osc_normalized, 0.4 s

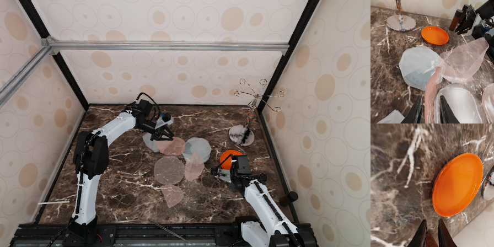R 237 -313 65, 48 -13 -87, 84 -23 50, 13. L 402 -9 147, -15 -86 -48, -98 7 18, 26. Camera -114 -64 893, 63 -2 -78, 0 -100 2

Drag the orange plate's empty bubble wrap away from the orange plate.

[0.000, 0.000, 0.000, 0.000, 0.000, 0.000, 0.74, -0.004, -0.031, -0.018, -0.004, -0.003, -0.001, 0.47]
